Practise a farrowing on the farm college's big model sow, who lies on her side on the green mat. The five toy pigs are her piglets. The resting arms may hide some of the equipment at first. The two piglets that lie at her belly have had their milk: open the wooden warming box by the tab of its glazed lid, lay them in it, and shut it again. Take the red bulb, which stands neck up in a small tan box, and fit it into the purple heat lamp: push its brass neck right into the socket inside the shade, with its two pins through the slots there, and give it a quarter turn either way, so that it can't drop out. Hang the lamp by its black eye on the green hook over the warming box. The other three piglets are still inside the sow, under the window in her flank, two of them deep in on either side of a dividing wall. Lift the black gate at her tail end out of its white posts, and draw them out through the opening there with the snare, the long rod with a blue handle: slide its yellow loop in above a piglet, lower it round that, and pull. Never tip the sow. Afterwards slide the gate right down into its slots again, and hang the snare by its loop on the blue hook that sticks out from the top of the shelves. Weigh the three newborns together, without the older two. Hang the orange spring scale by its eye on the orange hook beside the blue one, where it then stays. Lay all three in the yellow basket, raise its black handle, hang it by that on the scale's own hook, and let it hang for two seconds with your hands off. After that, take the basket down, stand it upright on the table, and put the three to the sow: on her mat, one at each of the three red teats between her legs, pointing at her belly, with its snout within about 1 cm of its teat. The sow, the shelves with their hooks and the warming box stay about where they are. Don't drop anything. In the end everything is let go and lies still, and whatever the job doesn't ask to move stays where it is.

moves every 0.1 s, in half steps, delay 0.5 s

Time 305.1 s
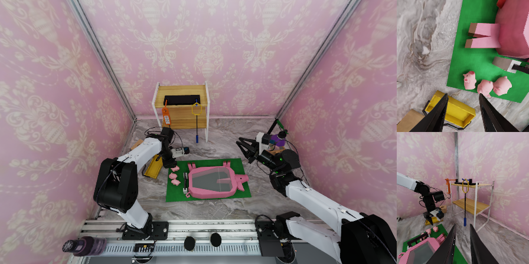C551 R545627338422488562562501578025 L463684339515599507527503404055

L497504492
L498504493
L498504493
L498504493
L498504493
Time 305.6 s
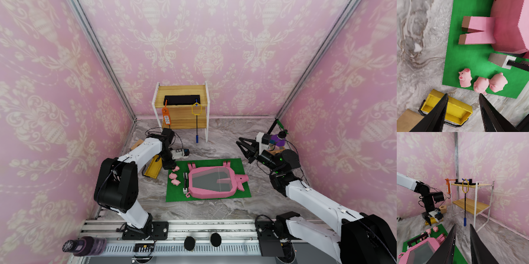C551 R545627338422488562562501578025 L463684336513599503526500403055

L498504493
L498504493
L500504494
L498502496
L498502496
L498502496
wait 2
L501508499499504499495
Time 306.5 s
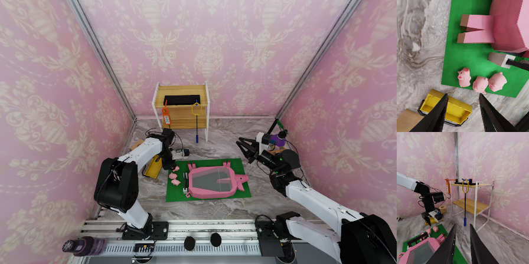C551 R545627338422488562562501578025 L462684336513599502526499403055

L504514501499510499495
L509522503499516499495
L513528504501520499495
L514534508503518497495
L513540507503514497500
L512544505503508497500
L512544505
L512536505
L510532510
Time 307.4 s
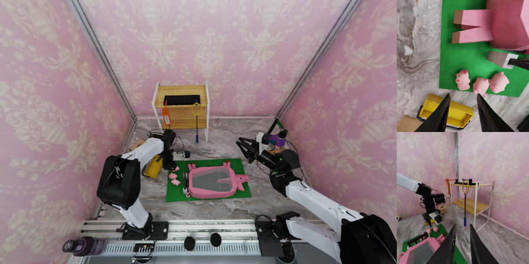C551 R545627338422488562562501578025 L463687336512599500519497402046

L509526508
L507524507
L507518504503500497495
L506512503503498497495
L504506501503498497495
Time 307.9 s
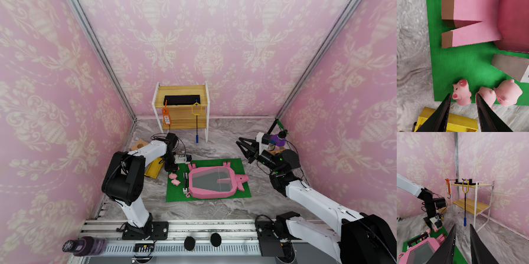C551 R545627338422488562562501578025 L464695335512599499514497401045

L504506501500498497495
L503504500500498497495
L503504500500498497495
L503502500500498497495
L504502501500498497495
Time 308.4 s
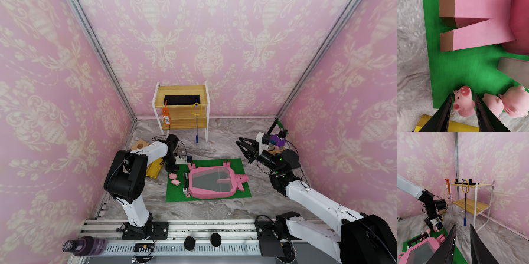C551 R545627338422488562562501578025 L465698336512599500513498401040

L504502501500498497495
L503502500500498497495
L503502500500498497495
L503502500500498497495
L503504500500498497495
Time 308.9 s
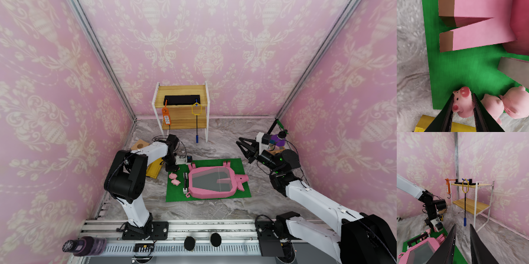C551 R545627338422488562562501578025 L465698336512599500513498401032

L503502500500498497495
L503502500500498497495
L504504498500498497495
L503502497500498497495
L503502497500498497495
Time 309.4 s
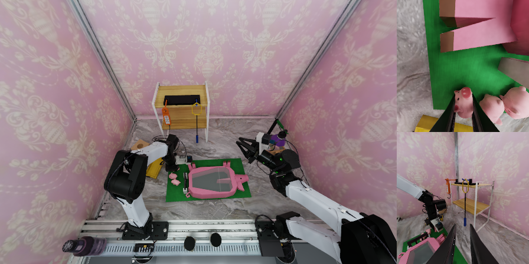C551 R545627338422488562562501578025 L465698336512599500513498401024

L503504497500498497495
L503502497500500497509
L503490497
L503476497
L500448494
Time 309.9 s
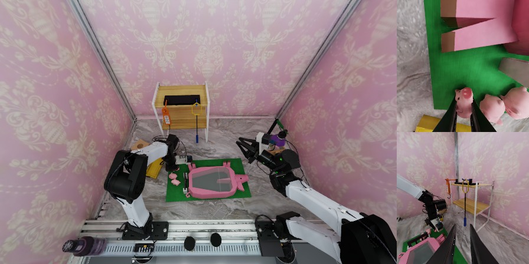C551 R545627338422488562562501578025 L465698337512599500513499401019

L495422493
L468408476503510497500
L443404458504520496500
L422422446501526496500
L417442442497532497500
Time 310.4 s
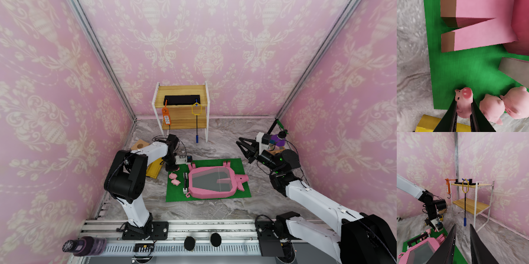C551 R545627338422488562562501578025 L465698336512599500513498401019

L440468447494530497500
L446482467494532497500
L446486485496534496500
L441494514500534494500
L445498536501534496500
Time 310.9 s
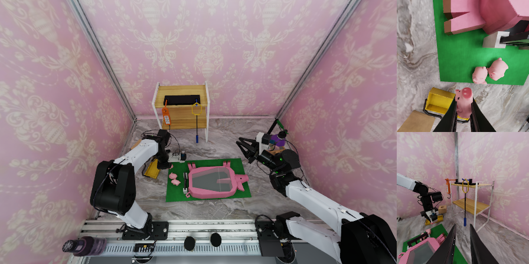C551 R545627338422488562562501578025 L456683333512599502507501400019

L454508550501532496500
L464510548500530494500
L474506534501522496500
L478504526501518496500
L484502520501514496500
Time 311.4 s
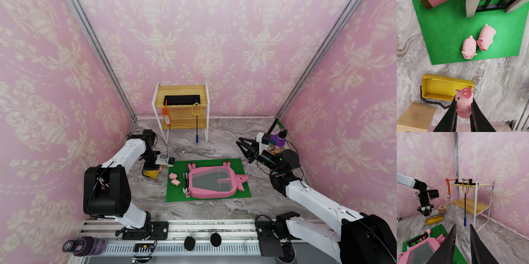C551 R545627338422488562562501578025 L443681331511599496491498400019

L484502523500512497500
L488502516500508497500
L493504507500506497500
L494508500
L494512503
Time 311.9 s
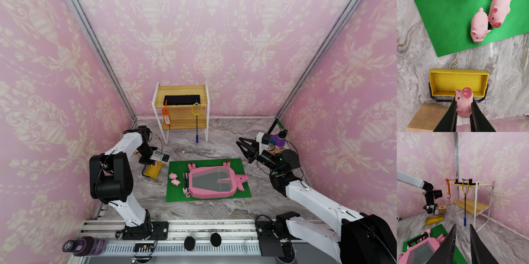C551 R545627338422488562562501578025 L436684339512599495477498403019

L494514503
L496518502
L496520499
L497516497
L497512494
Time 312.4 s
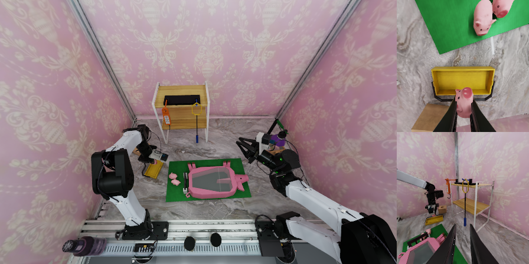C551 R545627338422488562562501578025 L435685341512599495472498404019

L497508497
L498506496
L498506496
L497506494
L497506494
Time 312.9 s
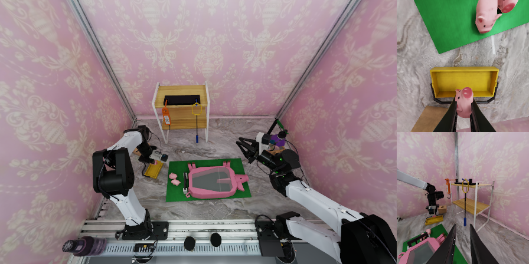C551 R545627338422488562562501578025 L434688342512599495471498404019

L497506494
L498506493
L498506493
L500506494
L500504497
L500504497
L500504497
L500504497
L500504497
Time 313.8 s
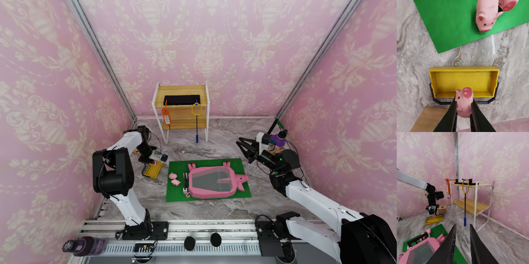C551 R545627338422488562562501578025 L434688342512599495472498404019

L501502496
hold
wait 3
L503508500
L501516501500500497500
L501524501501500496500
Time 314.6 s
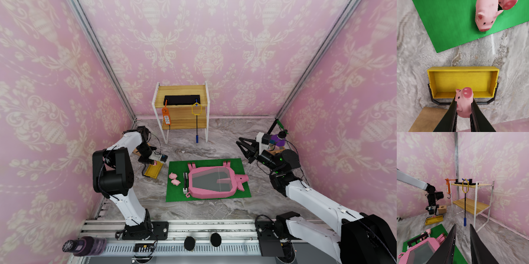C551 R545627338422488562562501578025 L434689342512599494472498404019

L502530504
L502528504
L502526507
L500524508
L499522507
L499520507
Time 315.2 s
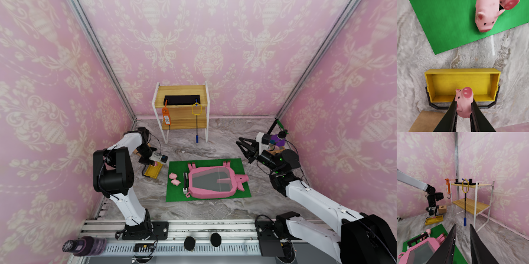C551 R545627338422488562562501578025 L434691341514599494472498404019

L500518506
L500512506503500500519
L500506506503500500519
L499502504503500500511
hold
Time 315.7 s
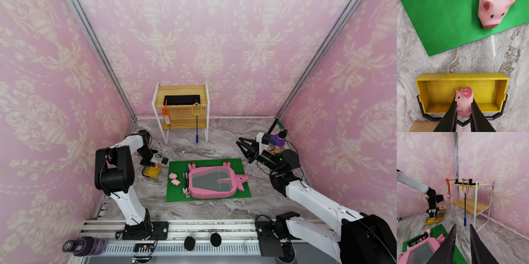C551 R545627338422488562562501578025 L434696341515599494472498404019

hold
hold
L501486501
L501472501
L504448498
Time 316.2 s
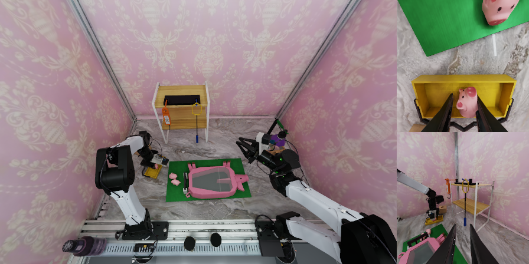C551 R545627338422488562562501578025 L434698341515599495472499404037

L507424498500500497500
L531422488501498487500
L553428473498494479500
L573450456495492470500
L583468446490490466500
L584478444487490467505
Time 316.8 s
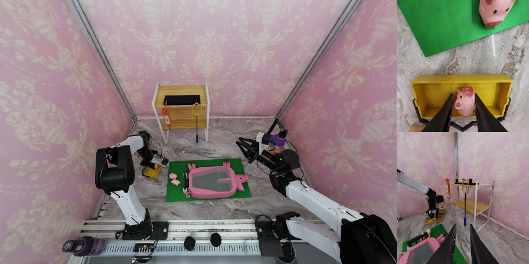C551 R545627338422488562562501578025 L434697341515599493472498404037

L575478455490490469505
L556476472495492479500
L547476478498492482500
L542476481498492485500
L539478482498492485500
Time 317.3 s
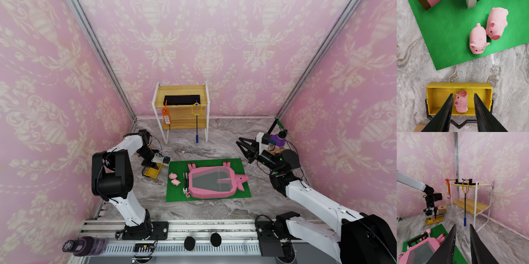C551 R545627338422488562562501578025 L443690336528596492474499403038

L529478492501494490500
L527480495503496491500
L524480495503496491500
L527482492503496491500
L524482495503496491500
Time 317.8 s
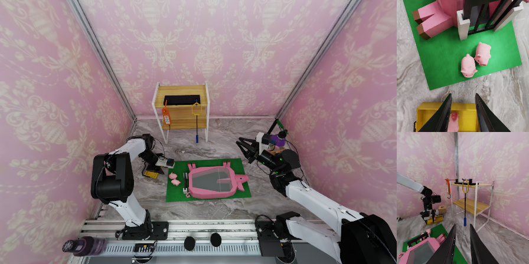C551 R545627338422488562562501578025 L452689330540591488477497403041

L524480495503496491500
L523480496503496491500
L520482496504496493500
L517482499504496496500
L511482502506498497500
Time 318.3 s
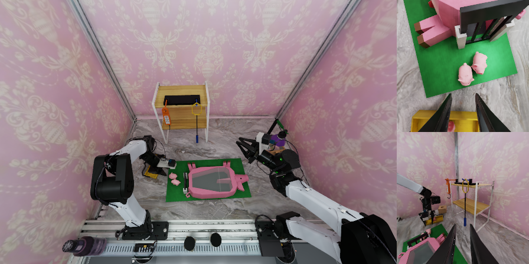C551 R545627338422488562562501578025 L455689327545588486479496402041

L510480504506498497500
L510482504
L507482504
L507482504
L509482503
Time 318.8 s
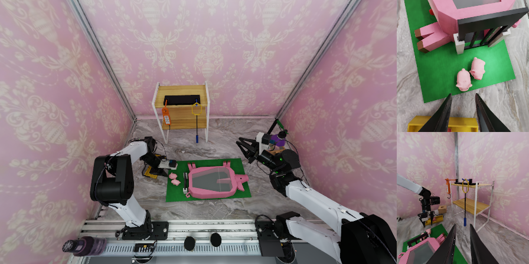C551 R545627338422488562562501578025 L457689326548587486480496402041

L509482503
L507482504
L507482504
L509482503
L507482504
L507482504
L507482504
L507482504
L507482504
L506484503
L506488500
L503496500
hold
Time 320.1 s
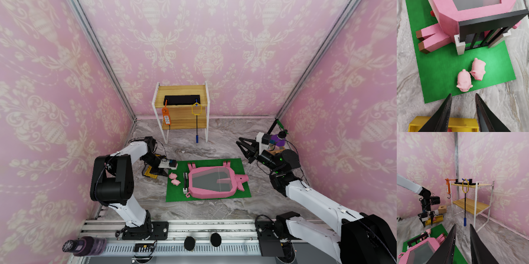C551 R545627338422488562562501578025 L458689326548586487480496402041

hold
hold
L507510498499498501500
L513522498
L517534497499496501500
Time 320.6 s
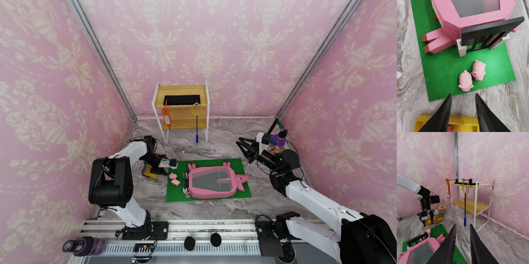C551 R545627338422488562562501578025 L458687327549586489480499402041

L515538498
L514540502
L516540506
L514538505
L514538502
L511536502
L510534501
